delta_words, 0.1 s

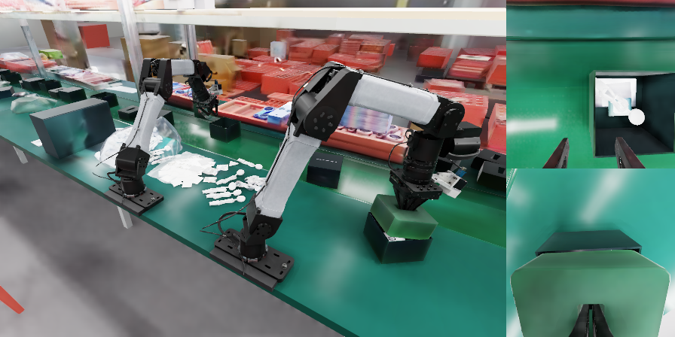R 360 430 512, -1 100 -6, 6 -6 -100, 5. L -198 446 1249, 29 92 28, 80 -8 -59, 45. Camera 545, -1 52 86, 100 1 0

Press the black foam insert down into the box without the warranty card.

R right 13 down 1 near 2 tipaway 3 ccw 1 tipright 1 open 9 L right 0 tipaway 0 open 1
